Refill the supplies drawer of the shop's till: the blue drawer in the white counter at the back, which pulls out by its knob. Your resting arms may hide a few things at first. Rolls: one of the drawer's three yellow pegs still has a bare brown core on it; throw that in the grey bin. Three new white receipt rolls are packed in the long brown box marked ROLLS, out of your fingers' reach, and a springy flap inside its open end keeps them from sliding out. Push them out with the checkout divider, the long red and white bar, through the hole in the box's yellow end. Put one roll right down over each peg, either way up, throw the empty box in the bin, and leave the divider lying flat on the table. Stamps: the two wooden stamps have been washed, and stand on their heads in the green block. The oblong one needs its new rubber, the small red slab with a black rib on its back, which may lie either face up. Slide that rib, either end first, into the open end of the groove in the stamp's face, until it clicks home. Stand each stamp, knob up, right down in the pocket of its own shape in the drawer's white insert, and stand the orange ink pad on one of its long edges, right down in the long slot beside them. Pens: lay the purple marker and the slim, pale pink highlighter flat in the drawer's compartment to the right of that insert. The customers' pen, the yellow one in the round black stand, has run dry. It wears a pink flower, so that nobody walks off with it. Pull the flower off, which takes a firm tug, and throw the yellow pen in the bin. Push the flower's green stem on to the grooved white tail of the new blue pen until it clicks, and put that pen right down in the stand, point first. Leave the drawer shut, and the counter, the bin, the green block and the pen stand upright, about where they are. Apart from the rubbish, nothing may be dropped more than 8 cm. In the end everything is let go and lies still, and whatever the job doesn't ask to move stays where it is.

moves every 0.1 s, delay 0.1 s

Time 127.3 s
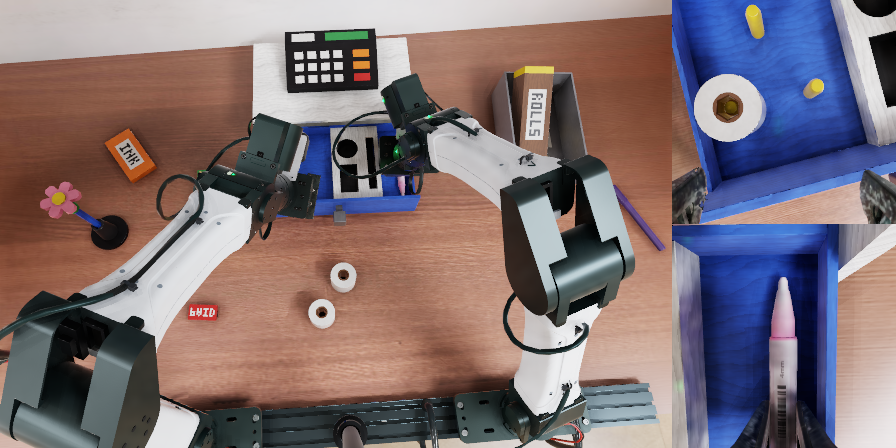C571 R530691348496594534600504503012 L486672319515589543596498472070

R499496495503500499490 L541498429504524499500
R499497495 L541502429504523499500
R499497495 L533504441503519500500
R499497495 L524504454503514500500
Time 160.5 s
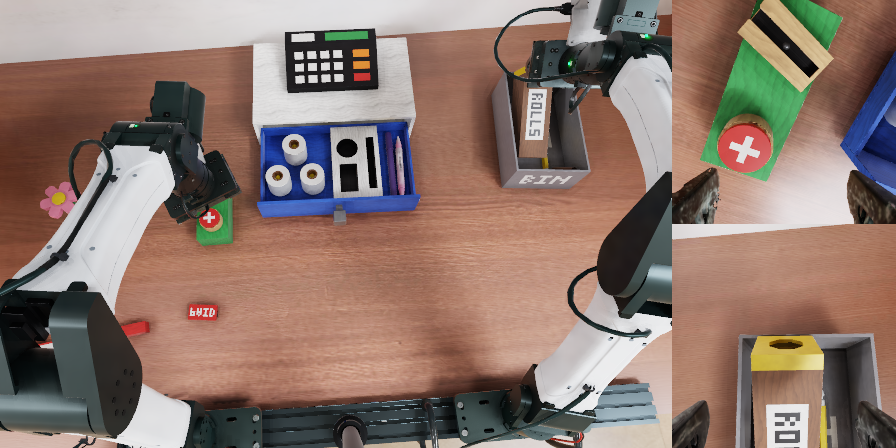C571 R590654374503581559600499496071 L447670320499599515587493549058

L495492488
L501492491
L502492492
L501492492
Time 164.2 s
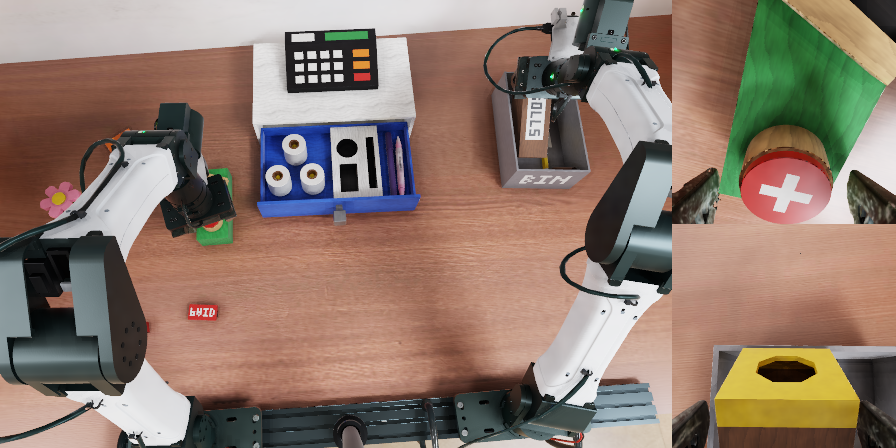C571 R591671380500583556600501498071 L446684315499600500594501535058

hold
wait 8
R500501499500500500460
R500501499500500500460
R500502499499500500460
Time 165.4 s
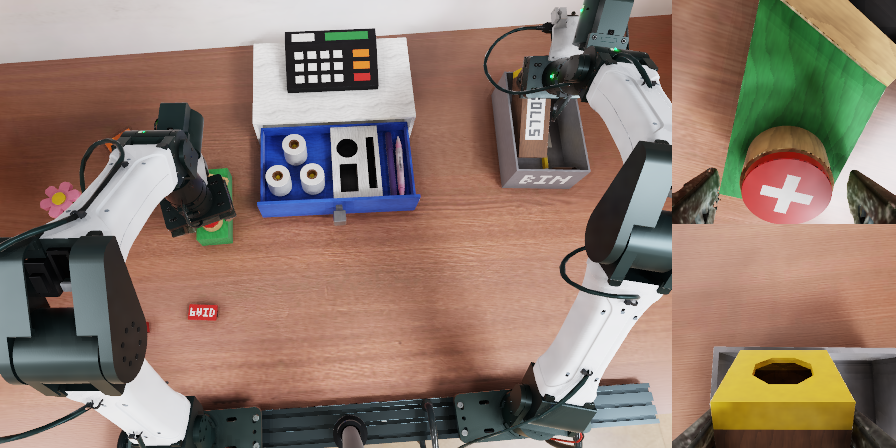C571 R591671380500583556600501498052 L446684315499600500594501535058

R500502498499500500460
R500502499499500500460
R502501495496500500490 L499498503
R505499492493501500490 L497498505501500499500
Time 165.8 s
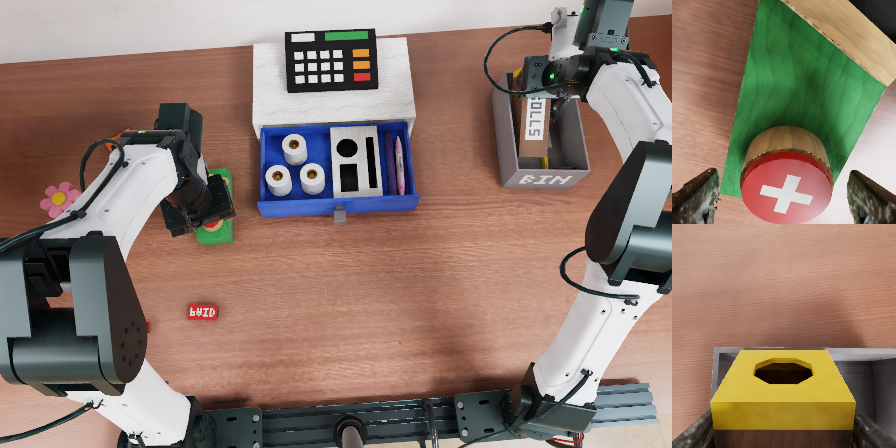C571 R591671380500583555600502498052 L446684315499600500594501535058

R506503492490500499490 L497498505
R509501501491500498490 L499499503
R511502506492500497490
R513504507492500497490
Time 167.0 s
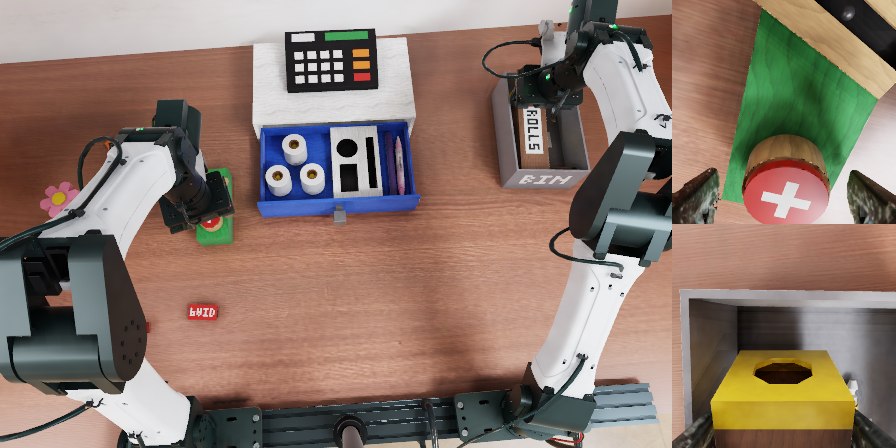C571 R591680375497595531600504499052 L446684317499600501594500534058

R510493504502501497490
R506494504
R502496502
R499498501
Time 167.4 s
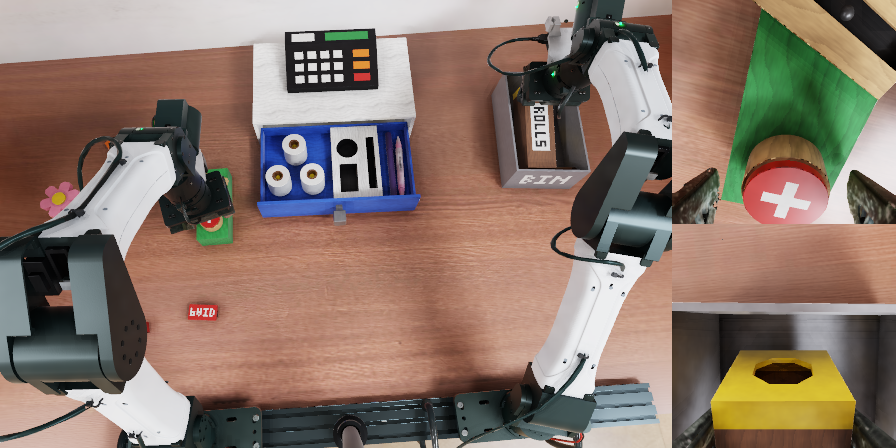C571 R594678376500594533600501498052 L446684317499600501594500534058

R498499500
R498499500
R498499500
hold
R498499500
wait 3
L500500500500500500460
L500500500500500500460
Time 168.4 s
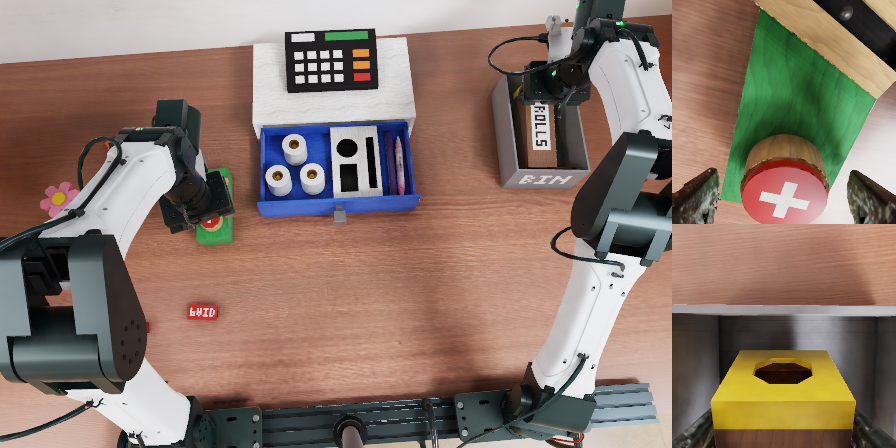C571 R594678376500594533600501498052 L446684317500600501594500534039

L500500500500500500461
L500500500500500500463
L500500500500500500463
L500500500500500500463
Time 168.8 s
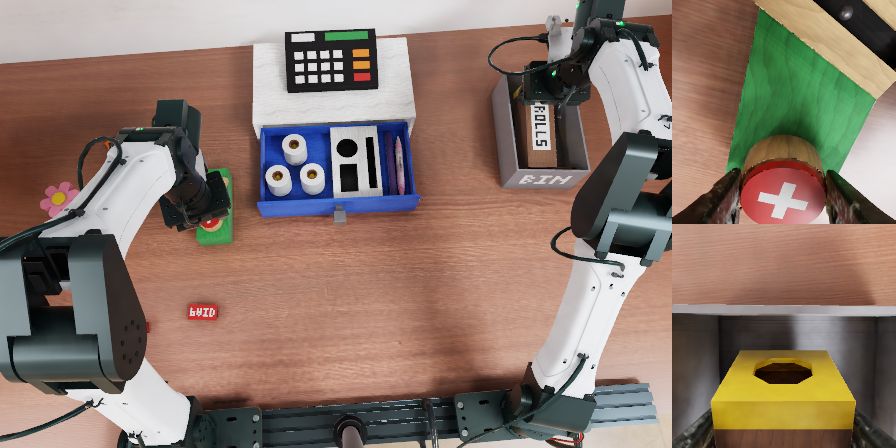C571 R594678376500594533600501498052 L446684317500600501594500534037

L500493500502500500490
L500486500504500500490
R500499500500500500514 L500474500507500500490
R500498500500500500512 L500463501510500500490
R500491500500500500510 L500453501512500500490
R500484502 L500450501512500501490
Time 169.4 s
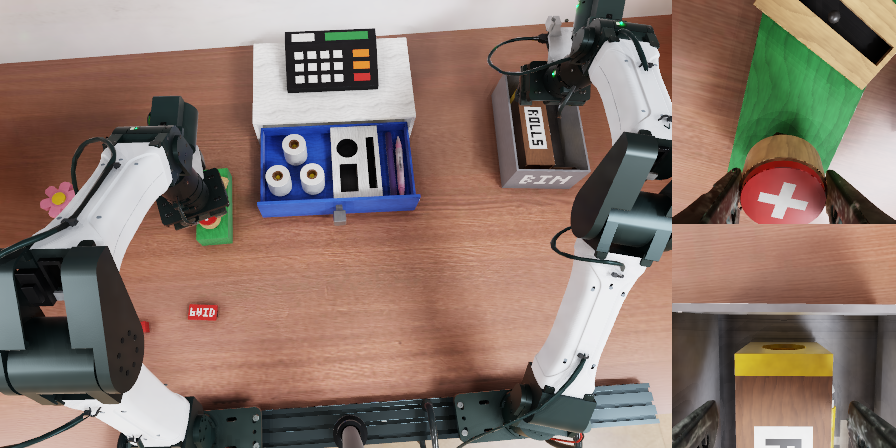C571 R594678375499595531600501498063 L446677317500600506594498534037

R501467504 L505450503509499498490
R501457505503500499500 L511450505508498495490
R482456501503502509495 L527461517517495484490
R462460495501504518495 L542471527525493474490
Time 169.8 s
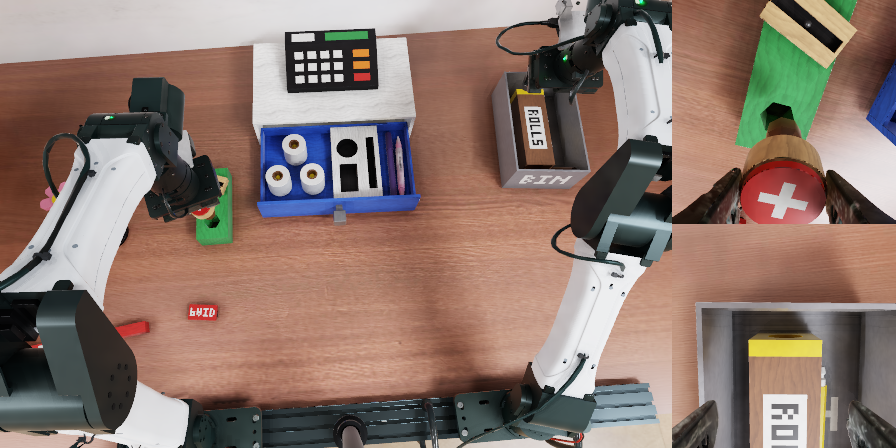C571 R593665375499595532600502497061 L448665319504599514593491535037

R440462485499507529485 L550476527528493468490
R422457481500509536487 L554482516525496466490
R415450472498509539487 L555479507523500465490
R415446464496509540492 L557474500522503464490
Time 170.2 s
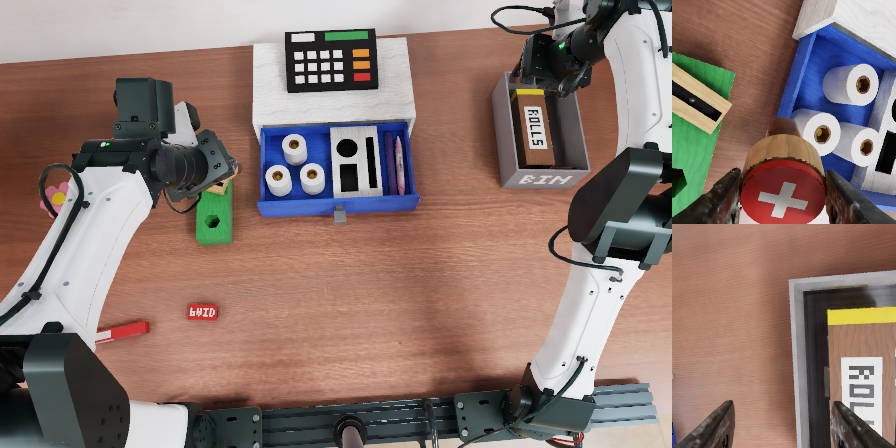C571 R575657369475592530595529489043 L460658333530581550582452529037

R421449458493509540500 L556467490521508464490
R424454454490508539500 L556464481520511464490
R427456450486507539500 L554462467518516465490
R429456446484506539500 L552462457516520467490
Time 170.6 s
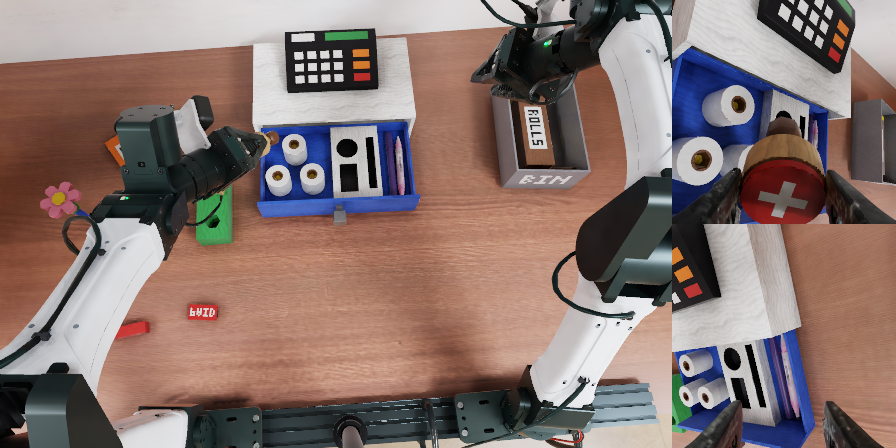C571 R552644356447581526578558478039 L474646334557547568562421502037

R434455441482504538500 L548464444514524470490
R438454437480503537500 L545466436514527472490
R443454433477502537500 L541468429515527476490
R447455430474501536500 L537470426515527480490
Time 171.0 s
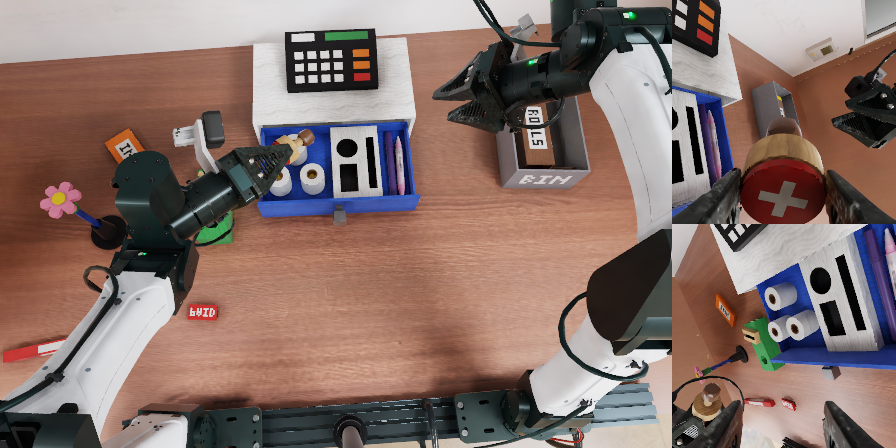C571 R533632338424562516554576463039 L486632320579508561535413466037

R453459427472500534500 L535476440512522486490
R457462425470498531500 L534481457510516490490
R465475442480497522500 L530490476504510494490
R470487460490496515500 L525500489499506498490
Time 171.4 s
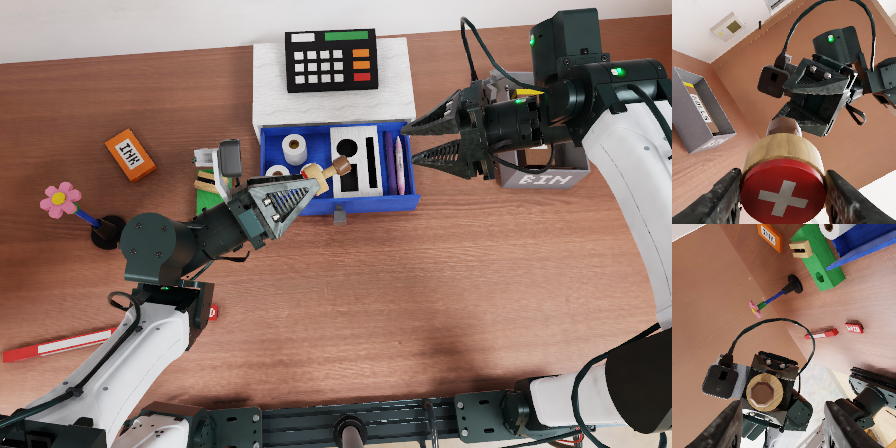C571 R519622316409541504533578447039 L497621305590487542515419444037

R482496477494497509500 L514506497497502499490
R491500484492498505500 L507501499
R497500491494499504500 L502498500
R498499492497499503500 L502496499
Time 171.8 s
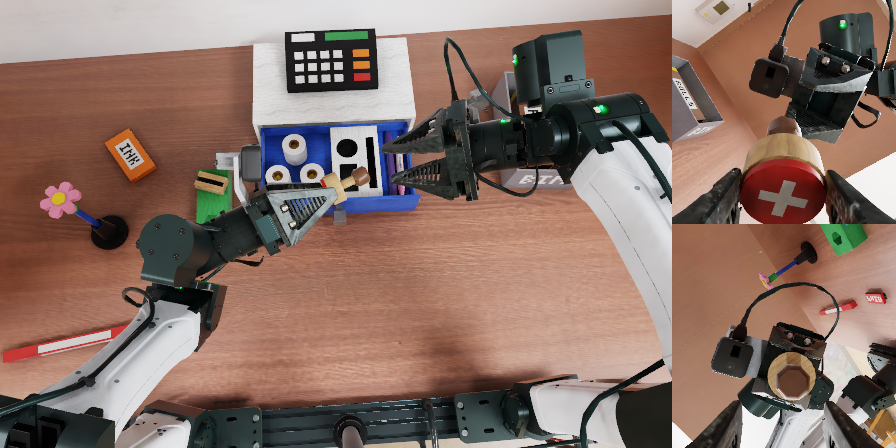C571 R515622313407537502530578445039 L500624305591489540514417446037

R498499492497498503500 L502496499
R498498493498498503500 L502497499
R498498494499498503500 L502497499
R498499495 L501498499
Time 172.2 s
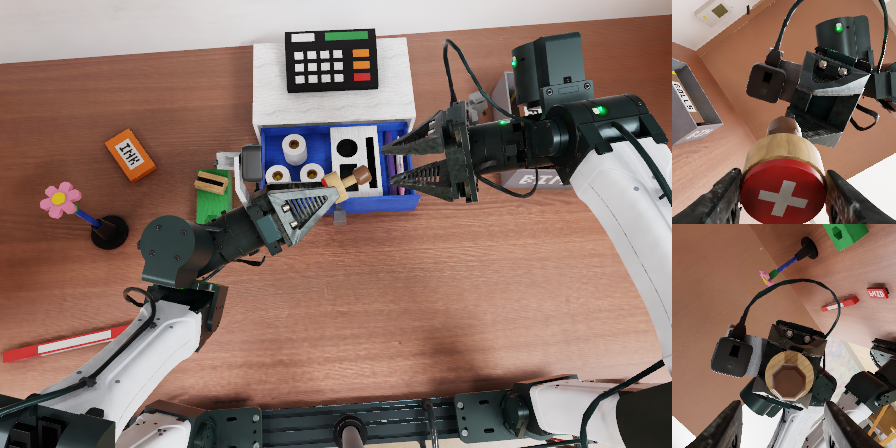C571 R515622312406535500529577443039 L500623305590488541513417446037

R499499497
hold
hold
L500500498
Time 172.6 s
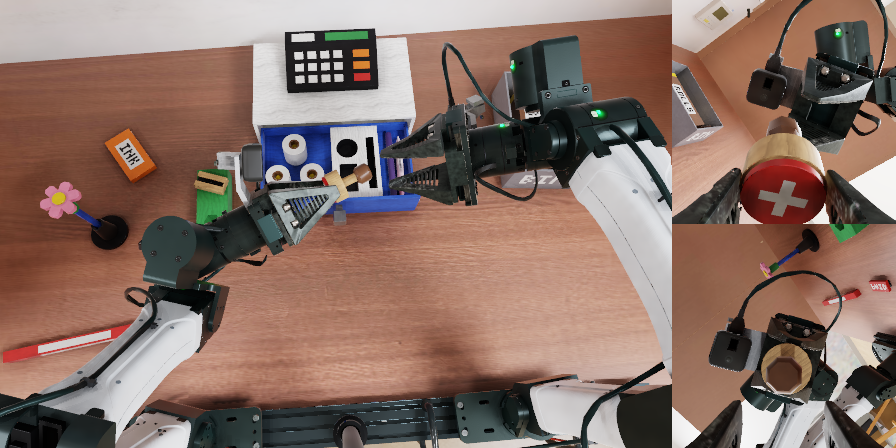C571 R515621311406534499528577443039 L500623305590488542514417446037

L500500498
L500500498
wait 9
R494504501499500498500
R487507502497500497500
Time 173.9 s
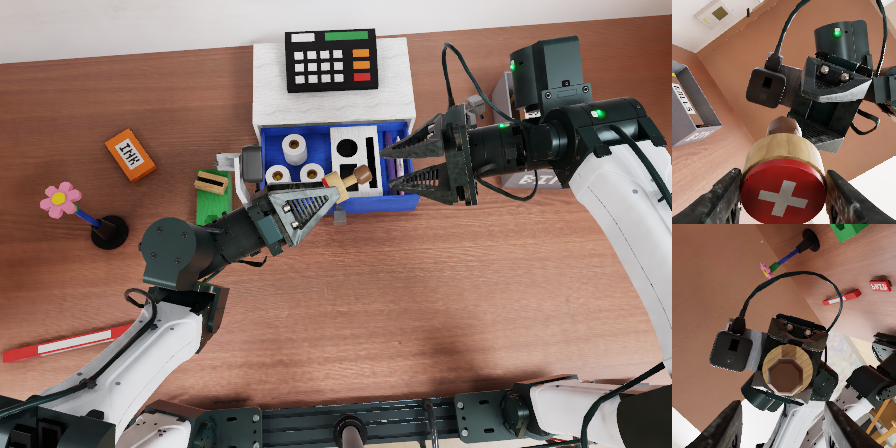C571 R514621311406534499528578444039 L500623305590487542513417446037

R480510501496498496500
R478514501495498495500
R483515503495499496500
R488515506495500496500
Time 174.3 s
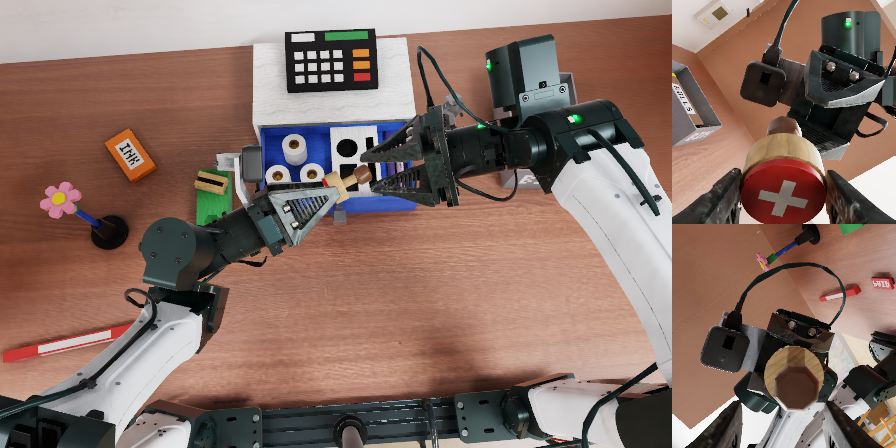C571 R507621309406535495532579448039 L500623305590487542513417446037

R494514507495502496500
R497512507495502497500
R499511506496502497500
R499511506496502497500
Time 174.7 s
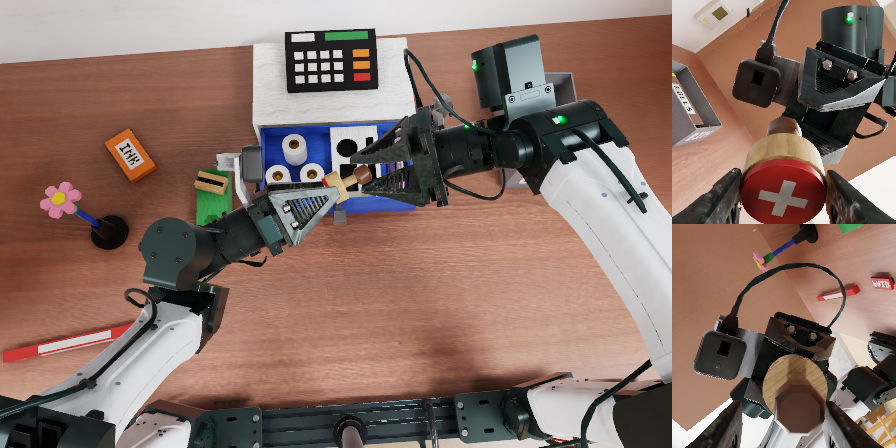C571 R506622309407535494533578447039 L500623305590487542513417446037

R499511506496502497500
R499511506496502497500
R500509505496501498500
R500506503
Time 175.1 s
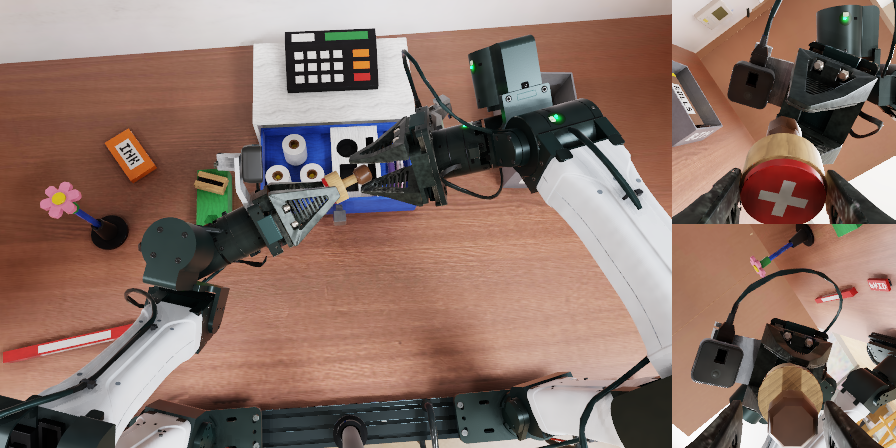C571 R506624311407537494534576444039 L500623305590487542513417446037

R500502501
hold
hold
hold
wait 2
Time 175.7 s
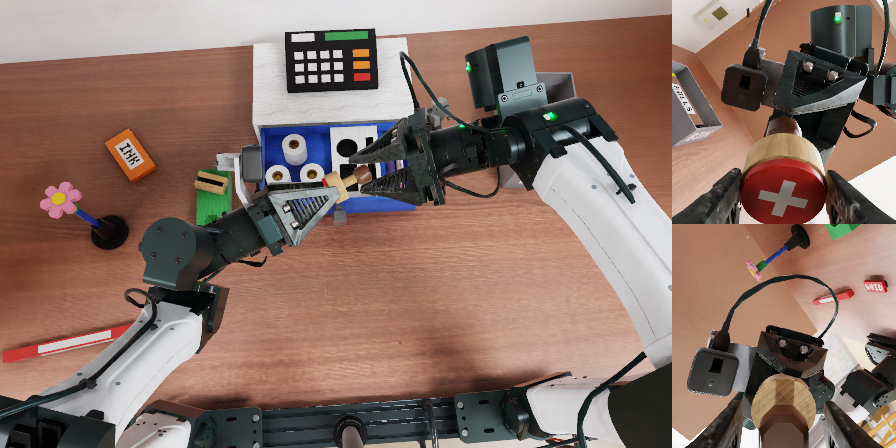C571 R506625311407537494534575443039 L500623305590487542513417446037

hold
R500498500
R500498501
R500498501
R500498501
R500498501
R500498501
R500498501
R500498501
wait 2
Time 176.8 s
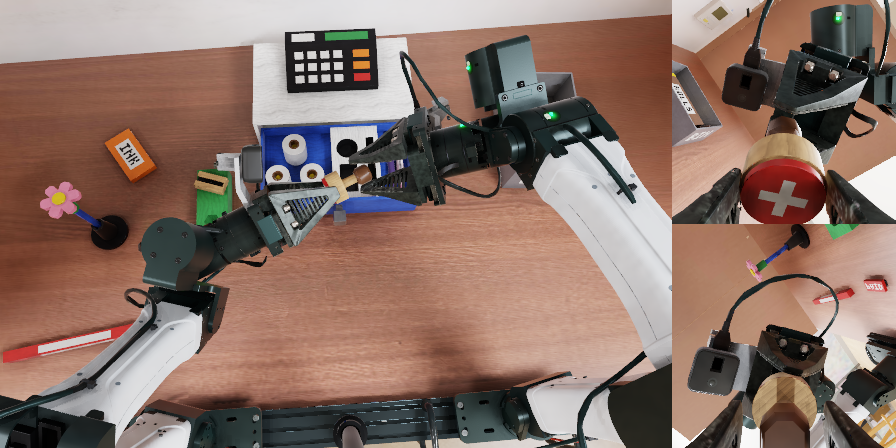C571 R506625311407537494534575443039 L500623305590487542513417446037

hold
hold
R499500500500500500462
R499500500500500500462
R500499500501500500481
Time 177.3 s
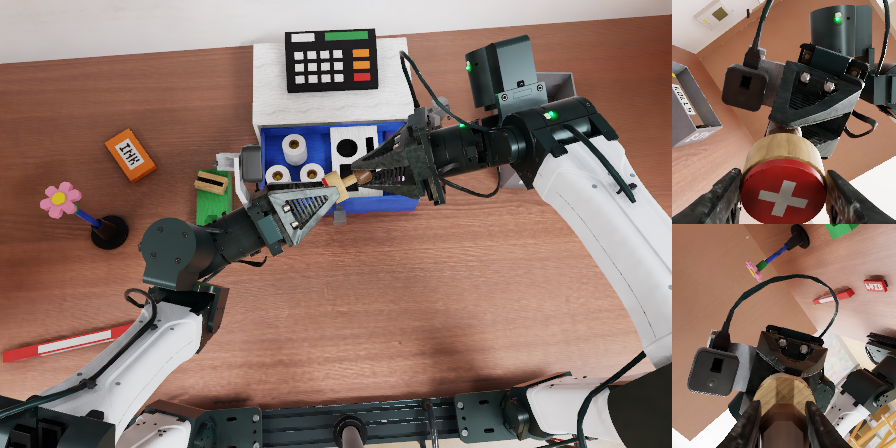C571 R506625311407537494534575443020 L500623305590487542513417446037

R500499500500500500481
R500499500500500500481
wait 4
L499500500
L498500501
L498500501500500500514
L497500501499500500514
L493502496499501501512
L489503491499503501500
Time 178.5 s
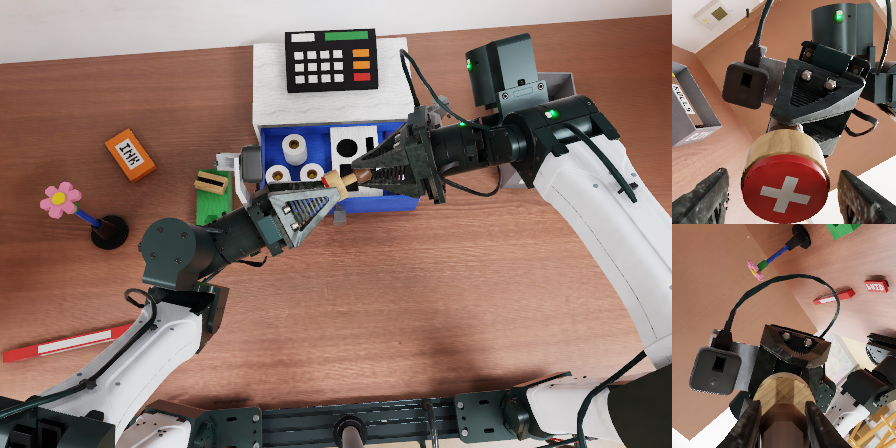C571 R506625311407537494534575444020 L500623304590487541513417445049

R504502501502500500490 L476506495497499501500
R508501503504500499490 L466509501494495500500
R512511511509500491490 L463514528485485500500
R516519521514501484490 L465520553476478500500
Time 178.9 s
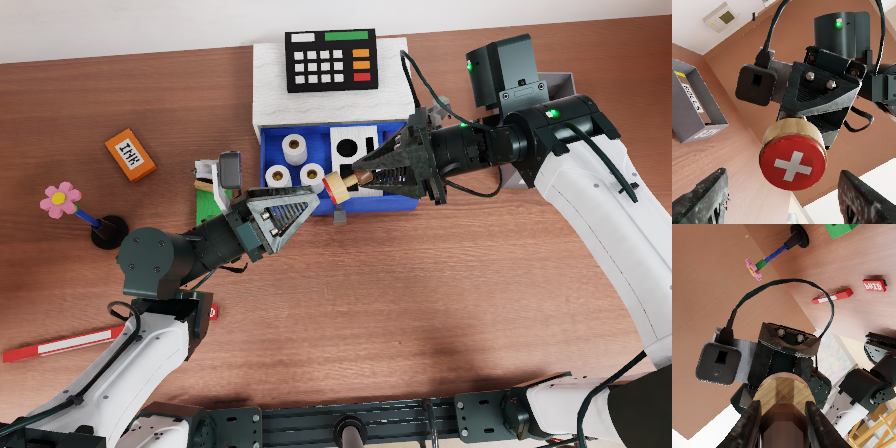C571 R507625311408539494536575444020 L491626305588491547517414452049

R513536536521500473490 L467522569472474500500
R510550546525499464490 L465515579474471501500
R508555552527498459490 L463522576472470503500
R507555550527496458490 L461525570472470505500
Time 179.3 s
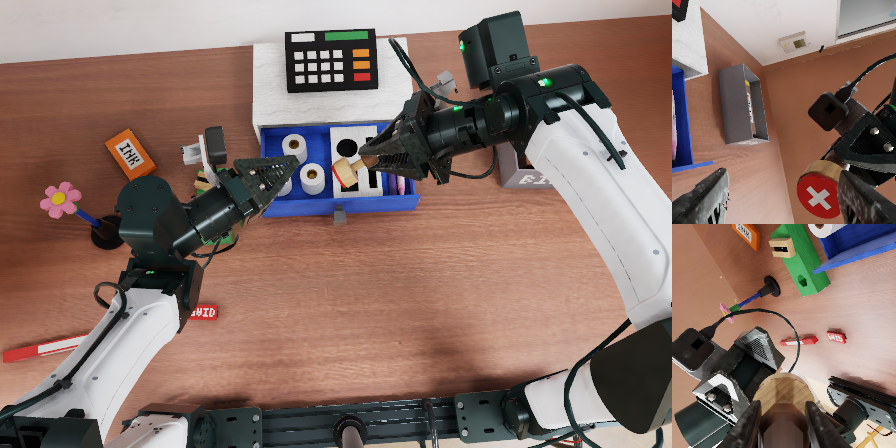C571 R508635324423563503557572460020 L484637324575516564526404493049

R510549550527495457490 L458527561472471508500
R513545550527495457490 L455529555472471510500
R515540549527494456490 L452532545472471512500
R516537549526493456490 L450534538472472514500
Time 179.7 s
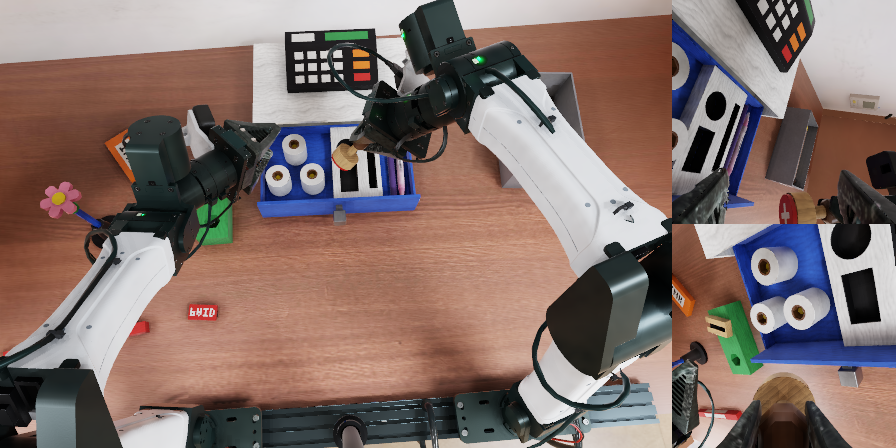C571 R508649338452586517584551480020 L474649339555548568532412536049

R516531548526492456490 L448534527471473516500
R516527547525492456490 L447532521471475517500
R511524540522493461490 L446528512471476519500
R506522535518494466490 L444526507471477521500
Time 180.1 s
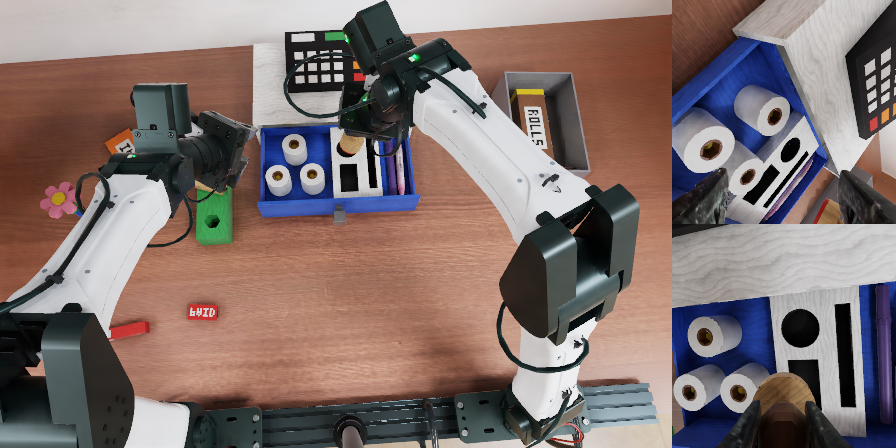C571 R508659350483593534598519498020 L462661342531580552533440573049

R501529521511496478490 L445523497471480522500
R497536511506498489490 L446522491470482523500
R498535504503500494490 L455517488474486519500
R501538498500501495490 L464512490479490515500
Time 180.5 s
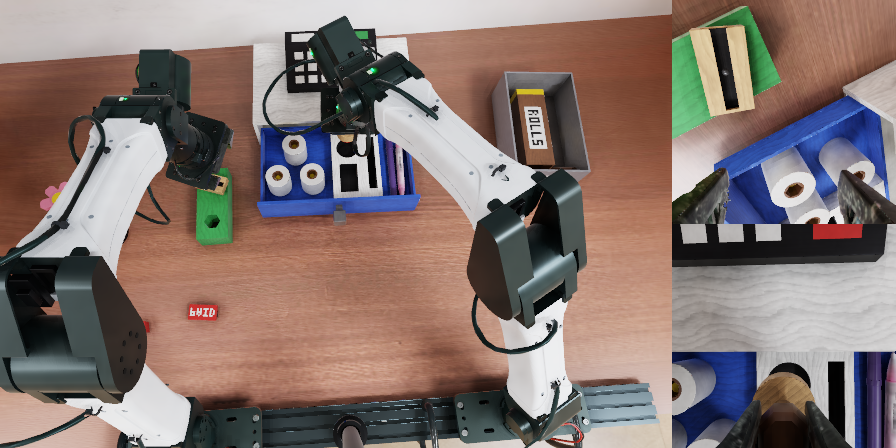C571 R504665357492590543600507504020 L450668336508597521530477593049

R502534496499501495490 L475507496489493509500
R504528495499502495490 L483505502495495505500
R506521495499502495490 L487504504498496504500
R507517495499502495490 L489505504498496503500
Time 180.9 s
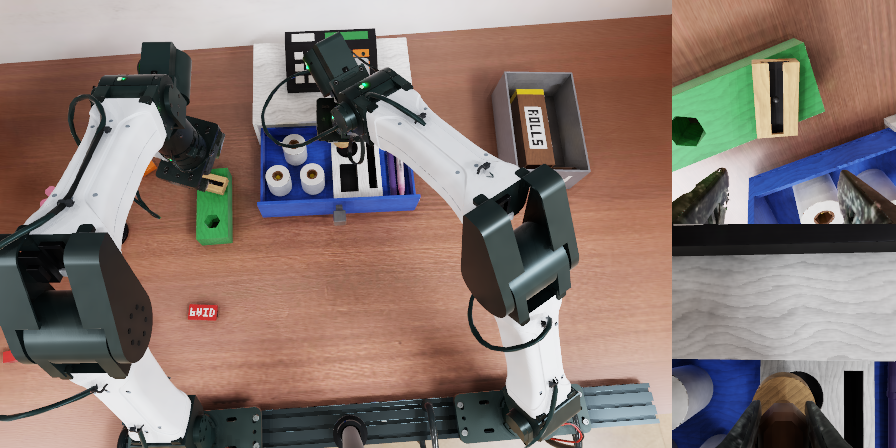C571 R503670357491590544600507505020 L447668334502599514528486595049

R508516495499502494490 L489505504498496503500
R508515495499502495490 L489505504498496503500
R507515496499502495490 L489505504498497503500
R507515495499502495490 L491505503498497502500
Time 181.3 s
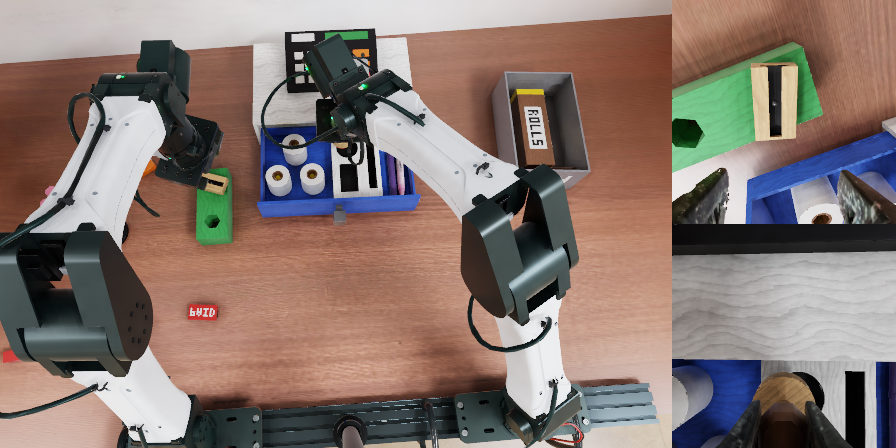C571 R503671357492590544600507505020 L445669335501599513526487596049

R506512496499502496490 L494503501
R504507498500502497490 L497501501
R503503500
hold
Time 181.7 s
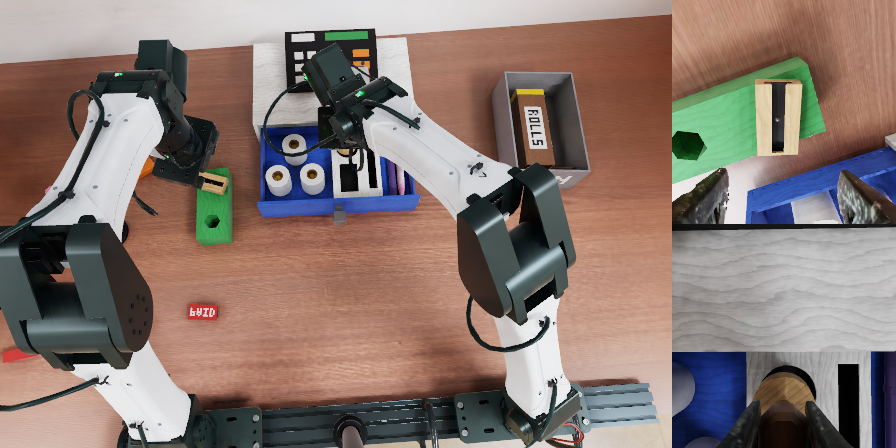C571 R505674356496590543600503503021 L444670335499599512525488596049

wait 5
R500500502
R501500504
R501500504
R501499504
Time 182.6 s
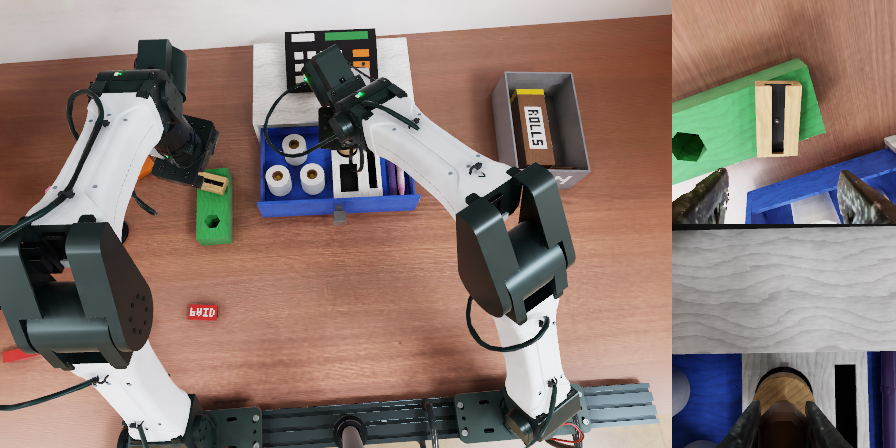C571 R505675356497590543600502502021 L444670335499599512525489596049

R500497504
R500496504
R499497503
R498496503
R498496503
R498496502
R499497501
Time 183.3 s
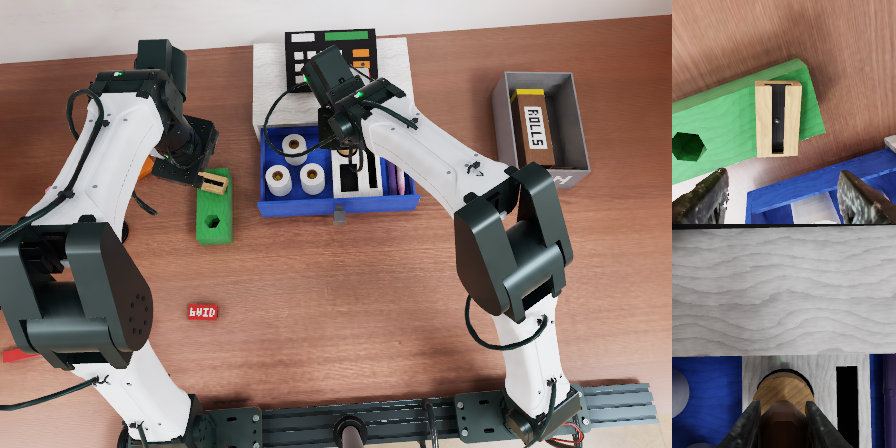C571 R505675356497590543600502503021 L444670335499599512525489596049

R499498500
hold
hold
hold
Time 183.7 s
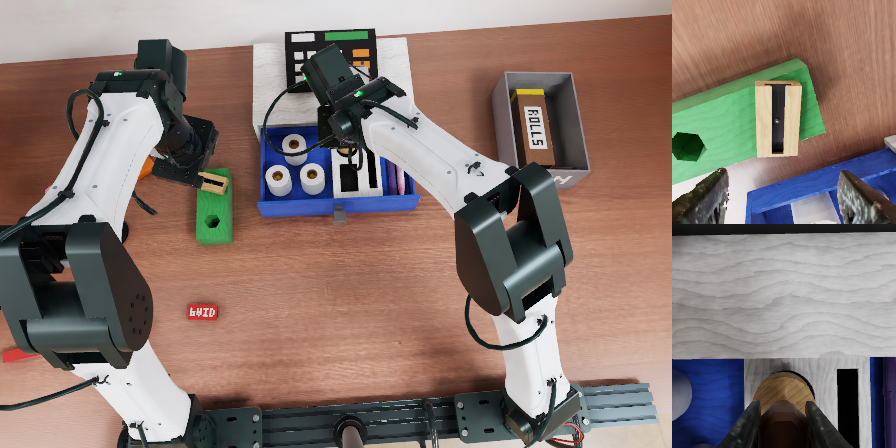C571 R504675356496590543600503503021 L444670335499599512525489596049

hold
R500502499
R500504499499500500490
R501508499498500499490
R502513498497500498490
R502517498497500498490
R502518497496500498490
R502515498497500498490
R501515498497500498490
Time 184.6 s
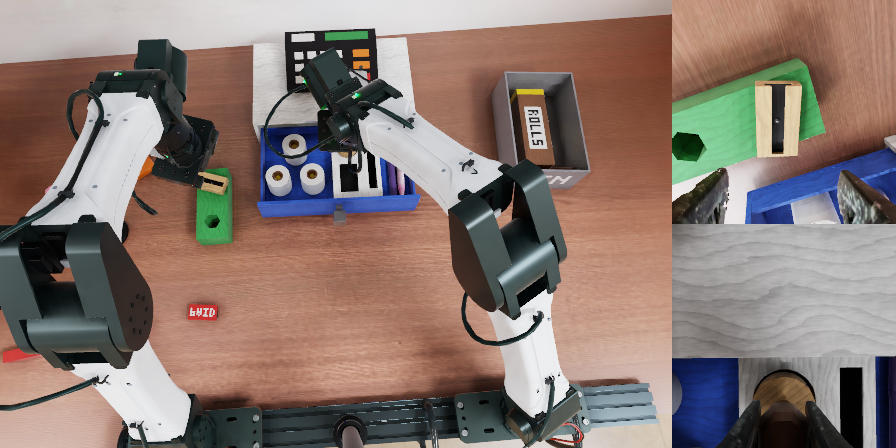C571 R505679356498591541600501503021 L444670335499599512525489596049

R501510498
R501507498
R501505498
R501505498
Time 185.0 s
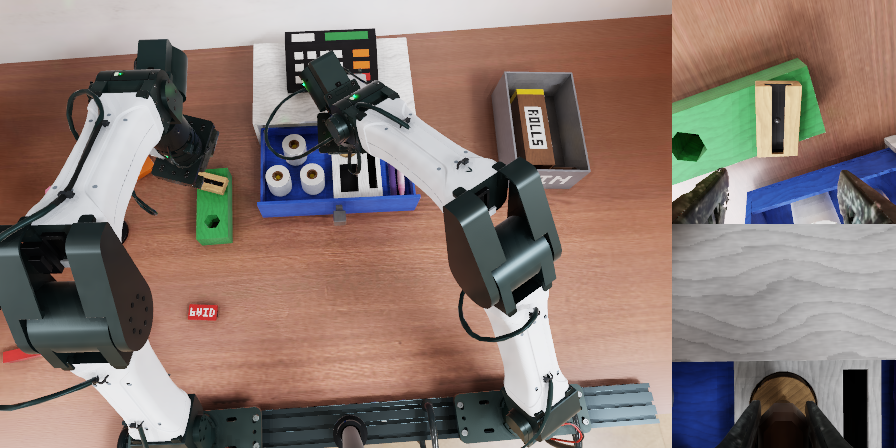C571 R505681356499592540600500503021 L444670335500599512525489596049

R501505498
R501505498
R501504498
R501504498
R501503498
R501503498
R501503498
R501503498
R501503498
R501503498
R501503498
R501503498
R501503498
R501503498
R501503498
R501503498
R501503498
R501502498
R501502498
R501502498
R501502499
R501502499500500500508 L500506500499501501500
R501501499 L500513500497501501500
R501501499500500500514 L499525500494501501500
R501499499500500500510 L498534500493501500500
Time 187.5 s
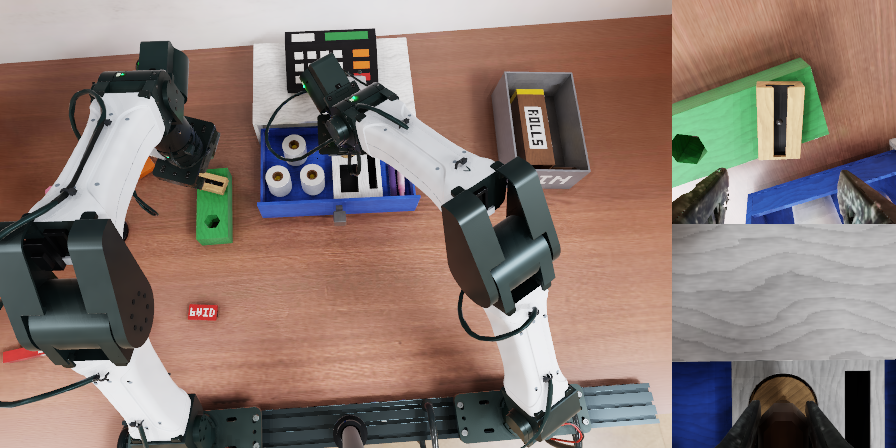C571 R505682355500592538600499503026 L444673335500600509525492596049

R499488502 L498534500493501501500
R496474507505500503500 L498530501494501501500
R496460508508499505500 L498521502497500501500
R495445510511499506500 L498514504499500501500
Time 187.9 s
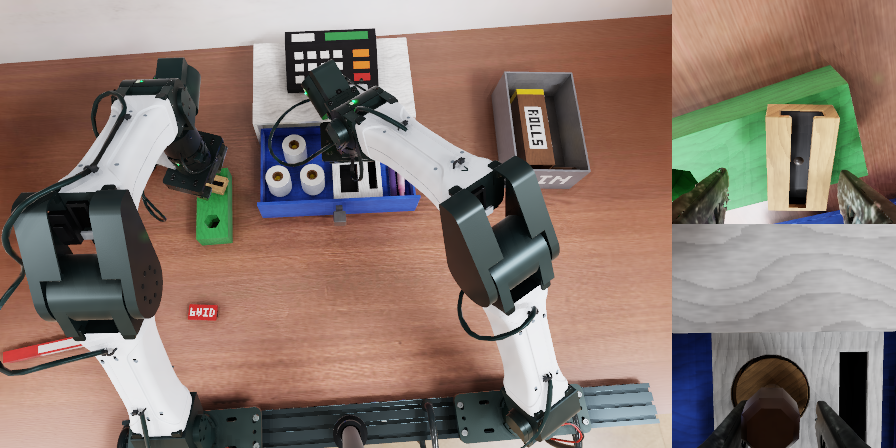C571 R507684353501594535600498503031 L444684334500600499526501596049

R495436510512499507500 L498506504
R495431510513499507500 L498503503
R495443510511499506500 L498501503
R496456510510499505500 L498501503
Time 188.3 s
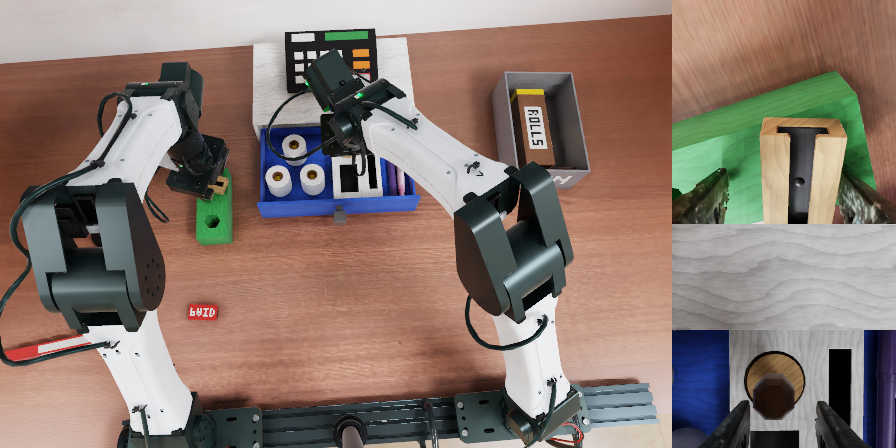C571 R506675353498592539600500504031 L444686334500600498526502596049

R496464510509500505500 L498501503
R496465510508500505500 L498501503
R496465510508500505500 L498501502
R495465510508500505500
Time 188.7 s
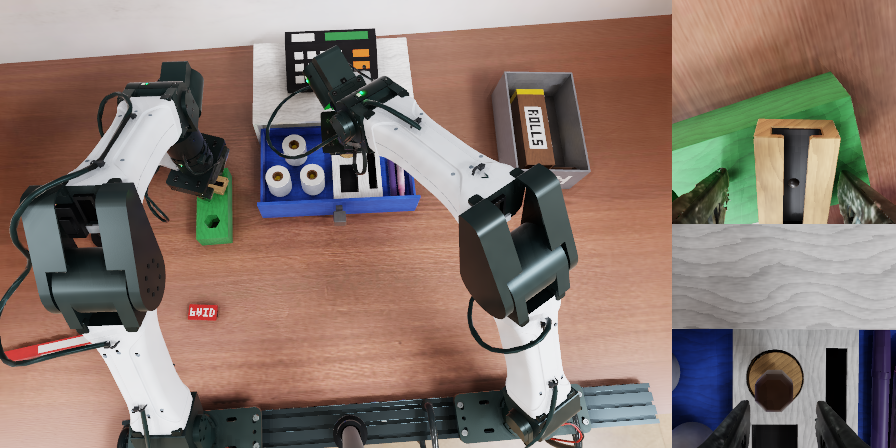C571 R506674353498592539600500505031 L444686334500600499526501596049

R496467510508500505500
R496474509507500504500
R497485507504500502500
R500495504
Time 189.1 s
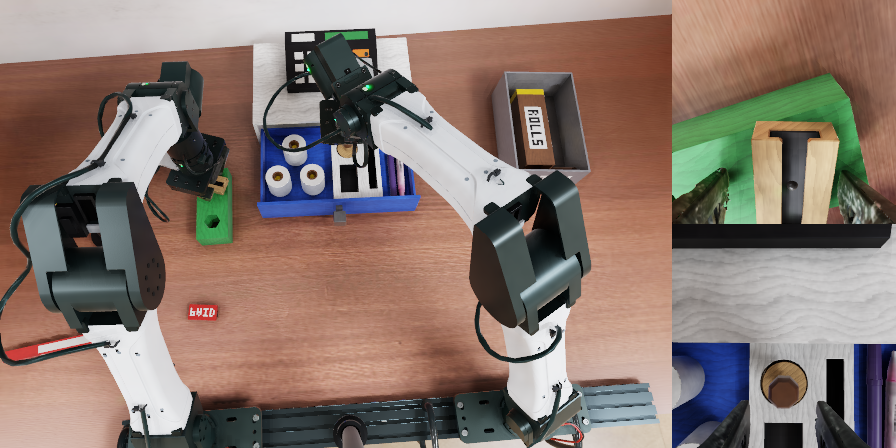C571 R505666355494589546600504505031 L443686335500600499526501596049

R501501501
R502504500
R501504499
R501504499
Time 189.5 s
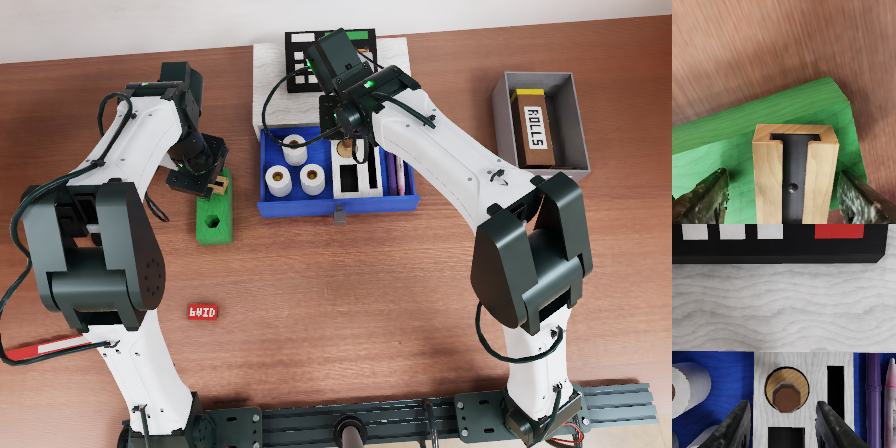C571 R505665356494588546600504505031 L443686335499600499526501596049

R501504499
R501504500
R501504500
R501504500
R501504500
R501504500
R500503500
R500504500
R500503500
R500503500
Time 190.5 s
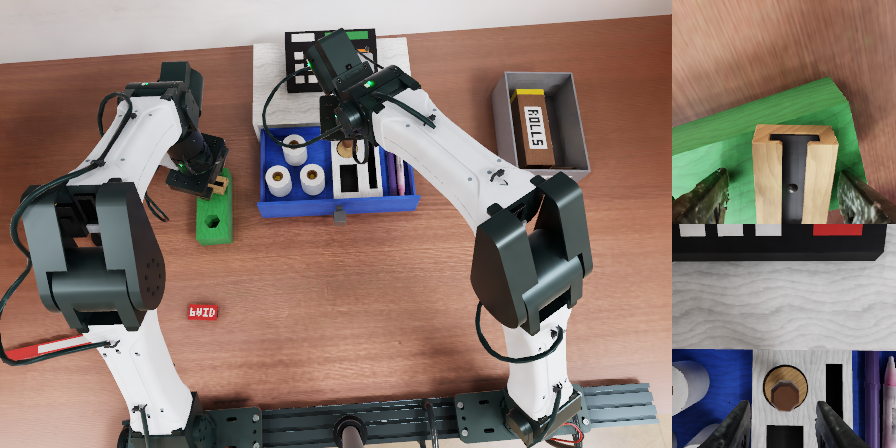C571 R505665355494589546600504505031 L443686335499600499526501596049

R500503500
R500503500 L500500500500500500460
R500503500 L501500500500500500460
R500503500 L501500499500500500470
R500503500 L500500499500500500470
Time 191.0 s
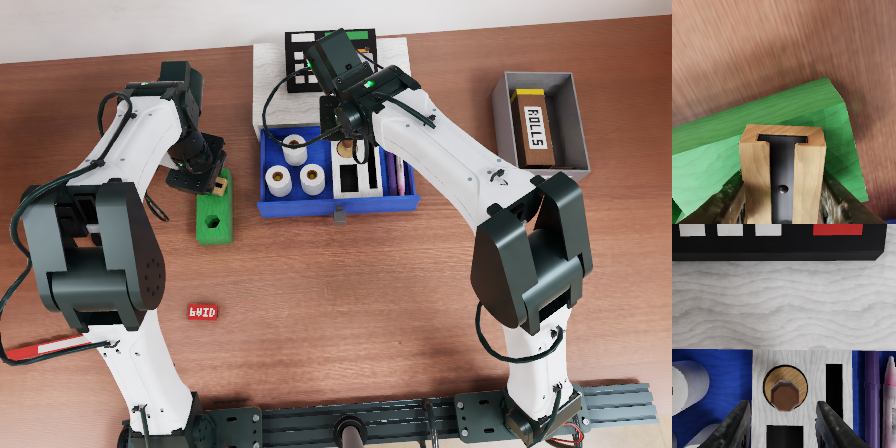C571 R505665355494589546600504505031 L443686335499600500526500596030

L500500499500500500470
R495484488496502517507 L501493498
R489467476492503534507 L501485497501500500490
R494447462490504546500 L501474499505500500490
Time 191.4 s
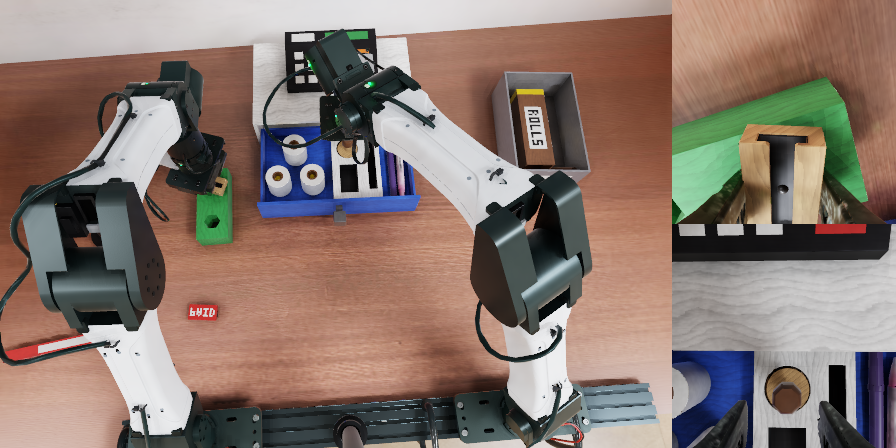C571 R505666354487589543599513503037 L443686335499600500526501596030

R496424455491504552500 L501462501508500500490
R498415447492502553500 L501450501509500500490
R499419439491499552500 L501442501510500500490
R502430428488494550500 L506440504510505498490
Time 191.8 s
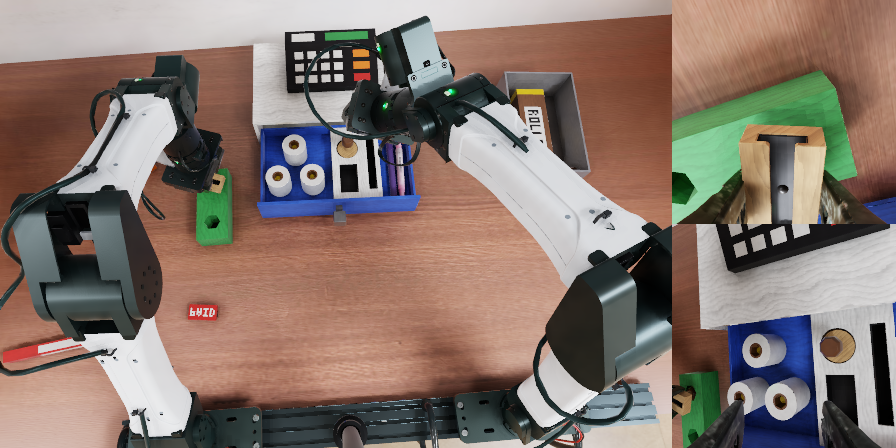C571 R508642344449573544581559497037 L443678334499600503526497596030

R504436421487490548500 L510441506510510497490
R506442414487486545500 L521450510516522493490
R507445409488483543500 L531459512522533490490
R510454406488482539500 L536465511525539490490
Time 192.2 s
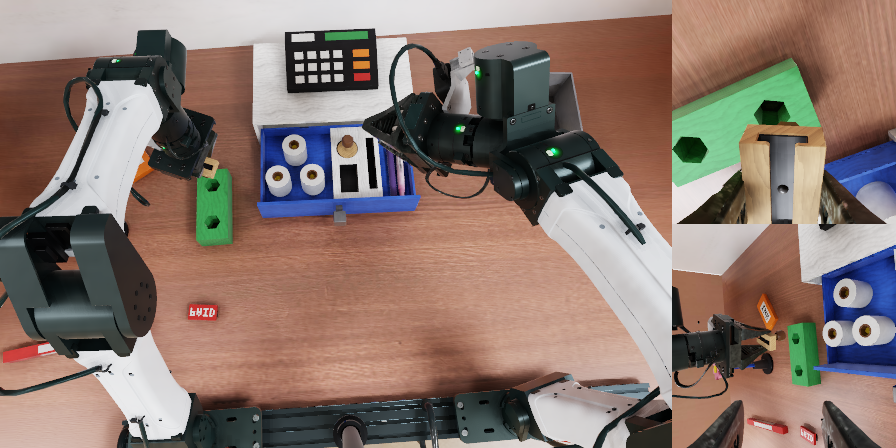C571 R513624323419545538548588496037 L445666339503599517539484591030

R512463404487481536500 L539471504523541492490
R508474415490482529500 L541474502524542494490
R504482427492484523500 L543475501525542496490
R498493452495488514500 L542472499527542498490
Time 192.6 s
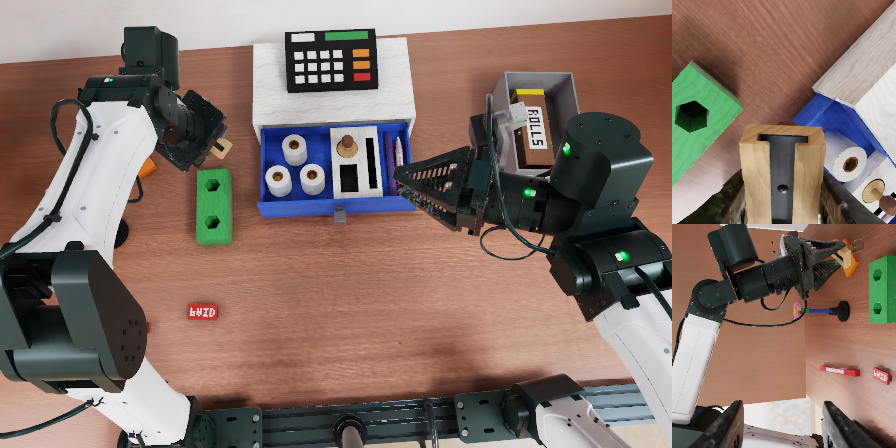C571 R517612300405517527518598501037 L454660344517591539567461563030

R495502473496492506500 L542470497528541500490
R495507486496495502500 L541469492529540501490
R497507489497496501500 L540469488530540503490
R497507489497496501500 L539468483530539504490
